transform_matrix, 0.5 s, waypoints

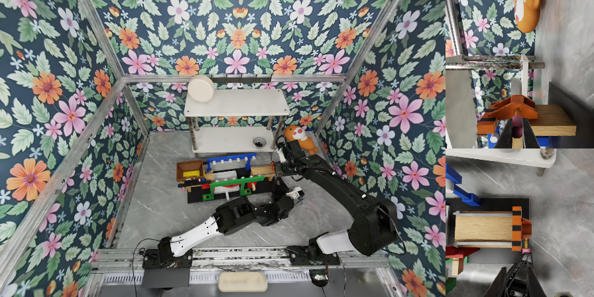R 342 -201 166, 48 7 -87, 14 -99 -1, 21. L 338 -216 79, 99 -14 0, 0 1 -100, 12. Camera -125 84 908, 63 -1 -78, -2 -100 0
right matrix: 0.865 0.137 0.483 0.342 0.116 -0.991 0.072 -0.201 0.489 -0.006 -0.872 0.166; gripper: 0.021
left matrix: -0.143 0.000 0.990 0.338 -0.990 0.012 -0.143 -0.216 -0.012 -1.000 -0.002 0.079; gripper: 0.012

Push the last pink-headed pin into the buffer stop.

right matrix: 0.863 0.136 0.486 0.341 0.115 -0.991 0.072 -0.201 0.491 -0.006 -0.871 0.165
left matrix: -0.097 -0.007 0.995 0.360 -0.995 0.016 -0.097 -0.204 -0.016 -1.000 -0.009 0.080; gripper: 0.000
